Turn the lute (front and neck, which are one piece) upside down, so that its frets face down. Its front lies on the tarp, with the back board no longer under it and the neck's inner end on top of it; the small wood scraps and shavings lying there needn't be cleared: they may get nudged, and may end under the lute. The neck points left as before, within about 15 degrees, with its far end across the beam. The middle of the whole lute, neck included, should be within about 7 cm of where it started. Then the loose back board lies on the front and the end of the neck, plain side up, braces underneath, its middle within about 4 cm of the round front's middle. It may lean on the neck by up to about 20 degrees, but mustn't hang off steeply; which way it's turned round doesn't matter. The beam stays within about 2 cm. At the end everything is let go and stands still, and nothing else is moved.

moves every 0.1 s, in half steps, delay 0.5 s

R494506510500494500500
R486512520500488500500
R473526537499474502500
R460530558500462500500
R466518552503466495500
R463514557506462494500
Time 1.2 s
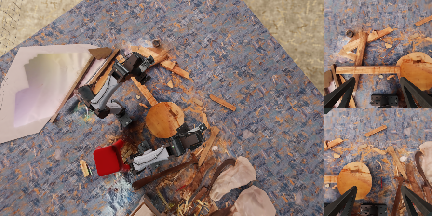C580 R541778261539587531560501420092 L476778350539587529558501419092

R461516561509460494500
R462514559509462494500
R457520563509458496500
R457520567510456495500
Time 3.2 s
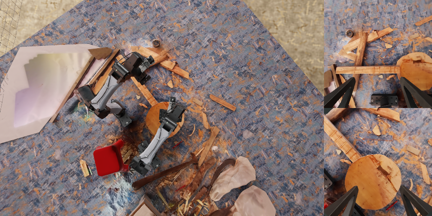C580 R510810298499590543600502498088 L476778350539587529558501419092

R437540558510458503500
R434542556510456503500
R435542554509458505500
R437540551509460505495
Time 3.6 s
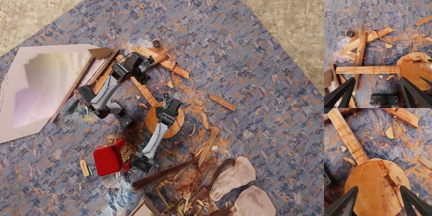C580 R502817305490590542598503517088 L476778350539587529558501419092

R443536545509464505495
R447530538509468505500
R453526532508472507500
R458520526508476507500
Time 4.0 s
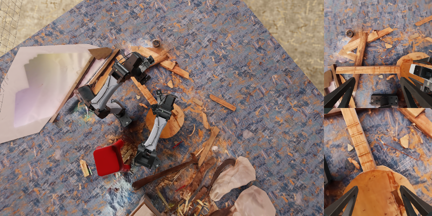C580 R494825313482590540593502536086 L476778350539587529558501419092

R462518521506478506500
R464516518505480508500
R466516514503482507500
R467514513503484507500
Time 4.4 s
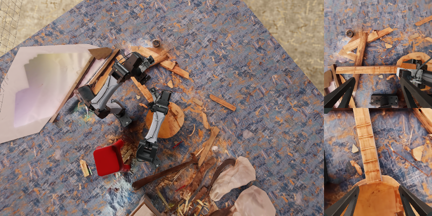C580 R489829317478589539588502547083 L476778350539587529558501419092

R467512513503484507500
R467512513503486507500
R472512511502488508500
R474508508502490508500
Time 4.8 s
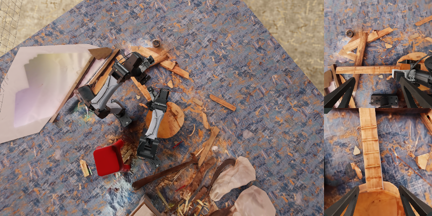C580 R487832320475589539585501553083 L476778350539587529558501419092

R478504505502492508500
R479502504502492508500
R480502502502492508500
R480502502500492507500
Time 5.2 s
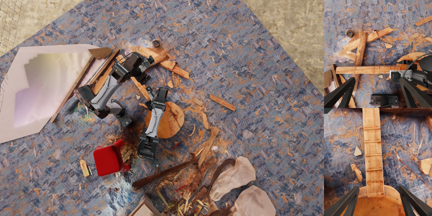C580 R484833321474589538583500556083 L476778350539587529558501419092

R483504501500494507500
R486504501500496504500
R493502500
hold
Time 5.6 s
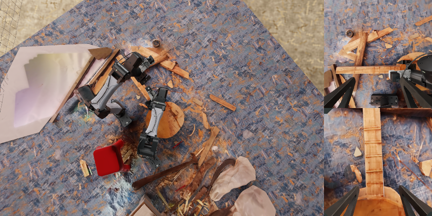C580 R484834321473588538582500557083 L476778350539587529558501419092

hold
hold
hold
R497512505
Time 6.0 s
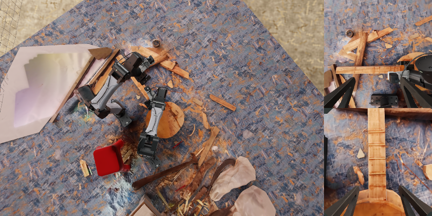C580 R482834322470587538580502559083 L476778350539587529558501419092

R492526509
R483550520
R476566528
R482554529
R488546532
R494538536505506499500
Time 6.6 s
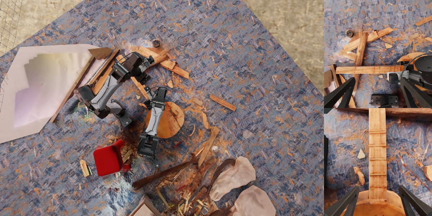C580 R480836322469587537580502560083 L476778350539587529558501419092

R498532531504506498500
R500528523502506497500
R504512516502508497460
R507504511502508497460
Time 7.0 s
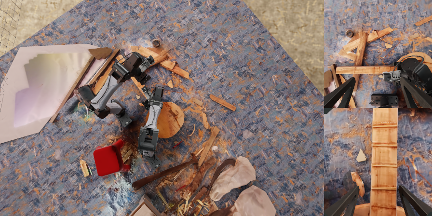C580 R476846325467587535578504562083 L476778350539587529558501419092

R510492506500508496460
R506482501498508499460
R511460509497514505460 L501496498507506497500
R515436514495520509460 L499494497511512493500
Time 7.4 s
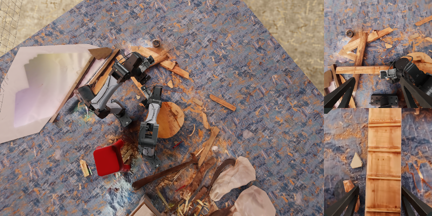C580 R475850328467587537578503562058 L476778350539587529558501419092

R524414526493532519490 L500488496522524487500
R533396538492542528490 L502476492531534479500
R539388547497548536490 L510468492539540474500
R538382553501550540490 L518468494540544473500
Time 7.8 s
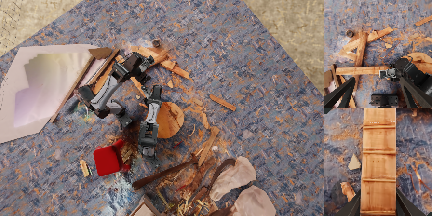C580 R475850328467587537579503562052 L476779350539588529558501419092

R530384551504548544490 L526474499542546474500
R523386547503544549490 L531476502542548474500
R521388543504542551490 L534480502544548473500
R524388542507542554490 L536476503545548471500
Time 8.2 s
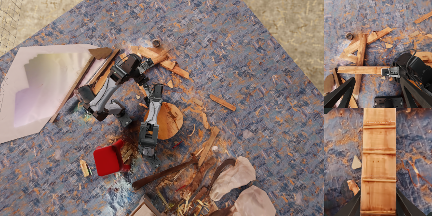C580 R478844329466588534586514549052 L474780349545583532550506413092

R524388542509542555490 L537476501547548472500
R525386543512540554490 L538474502548548471500
R527384544514538555490 L538478502548550471500
R528382547515536556490 L537480501550548472500
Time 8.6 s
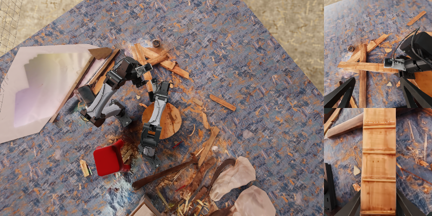C580 R484836333460583539591531528052 L476781349558574534533516407092

R530382546519534558490 L536480498551550470495
R532382547521534557490 L536480494553550471495
R536380549524532557490 L536478491554550469500
R538378553527530556490 L535480488555550470500
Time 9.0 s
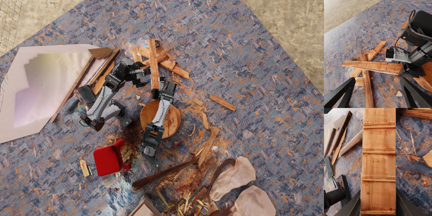C580 R489831335453576546587550506052 L479784349571563532517529406092

R539380552530528555490 L532480486555550470500
R541382548530526555490 L529482483556548469500
R541382544530522555490 L527482479556548469500
R539388535528520554490 L526486476555548470500
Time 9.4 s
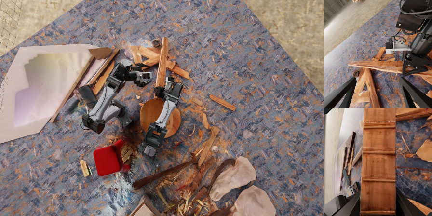C580 R495826338447565555570570485052 L483789350584549525501545411088

R538396530526516553490 L524484472557548471500
R536400526525514552490 L525488471557548471500
R537400524525512552490 L523496465554548472495
R536398522526510550490 L523498462552548473495
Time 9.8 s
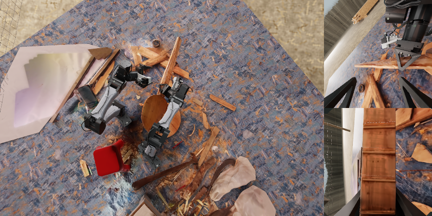C580 R501821341445553565551582476052 L486793349591537517491560421088

R534396521526506546490 L524496461550546472500
R531396519527504540490 L522492460546542474500
R525396517528500531490 L518490462541536478500
R518400513528498524490 L517486461535532481500
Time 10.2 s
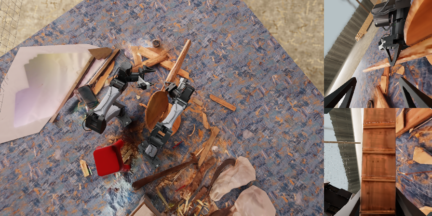C580 R507819344444541573526591469052 L489795346597524505484577438086

R514402511527496517490 L514490464529528483500
R514404508528494512490 L513496466523526486500
R515408507529494510490 L512500468521524489500
R516412505528494508490 L509496473518520490500
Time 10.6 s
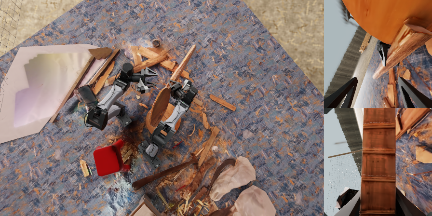C580 R512817346445529578501594465052 L492798343599515493483588456083

R515416502527494505490 L507496474515518490500
R512418503524494503490 L506500475511516493500
R511422502524494498490 L505500477508514495500
R507426500524494496490 L502500480505512496500
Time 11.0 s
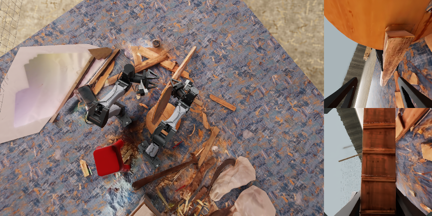C580 R513815347444523580489593465052 L494798341598510485485594468083

R507428500524494496490 L500500484504510498500
R507430500525494494490 L502502485501508498500
R507428500523492493490 L501502487500508500500
R505434499524494491490 L501502487500508500500
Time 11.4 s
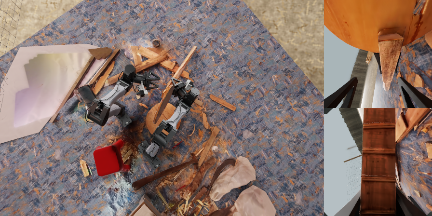C580 R514813348444519581484593467052 L495797339598508481487596475083

R506438501522494490490 L500502488500506500500
R504444505519496488490 L501502491
R503452507516498489490 L500502496
R504462505512500488490
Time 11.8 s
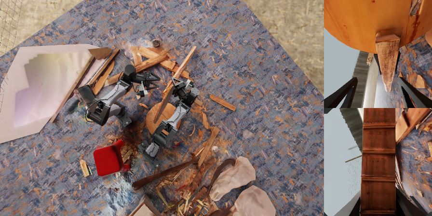C580 R514812348443517581481593467052 L495797338597508479488597477083

R502472504508502491490
R502480501506502494490
R500486500503502495490
R500488500
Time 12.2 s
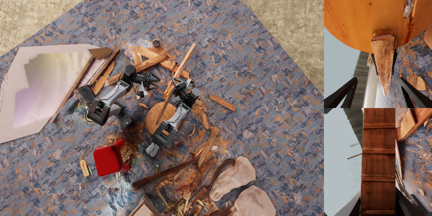C580 R515807348441513580483595473052 L496797337597507477487597478083

R500492500
hold
R502504501
R502508501
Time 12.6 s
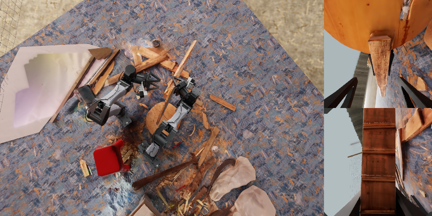C580 R515805348441512580485596475052 L496797337597507477487597478083

R503508502
R502508501 L513500494
R502508501 L527500490497498501500
R502506501 L553500483
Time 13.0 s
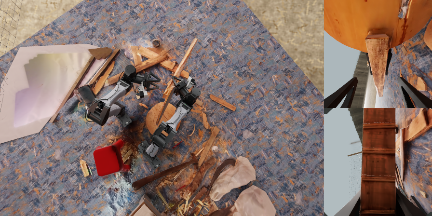C580 R515803348441511580487596477052 L496797337597507477487597478083

R502506501 L572498485497492498500
R500504500 L560492497500488496500
L556486508501484494500
L555480514505484491500
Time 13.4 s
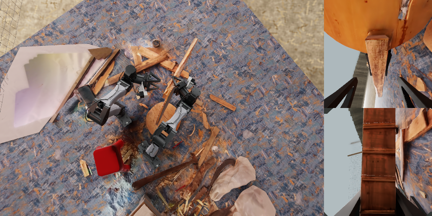C580 R515804348442512581487596477052 L497798335596508474486596477083

L549478511505486491500
L538472514506488490500
L525468520506490490500
L518466520506490490500
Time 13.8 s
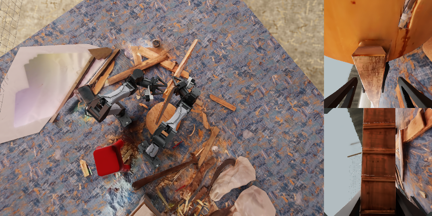C580 R515804348442512581486596476052 L507801330596510473482595473083

L515466518506492490460
L513466517505494491460
L509478512500494496460
L506492509497496501460
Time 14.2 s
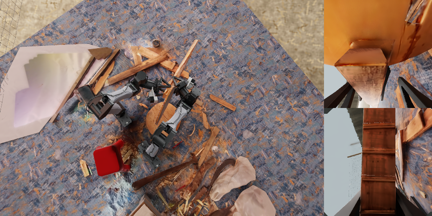C580 R515804348443513581487596475052 L511802329596510475483595473083

L506492509497496501460
L506492506497498501460
R500518500511500497490 L506468506508498495490
R500538500521500492490 L504444505518498490490
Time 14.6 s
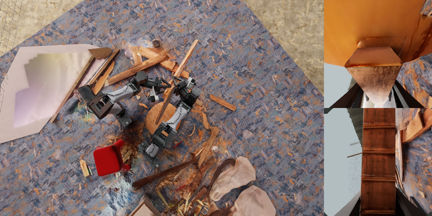C580 R515805348443513581487596475052 L512799330597507477487596477052

R499540497519498492540 L502448504518498490490
R497546493513498494540 L500454504512496491490
R512550477506498494533 L499452506509496489490
R529564457 L500442504515498483490
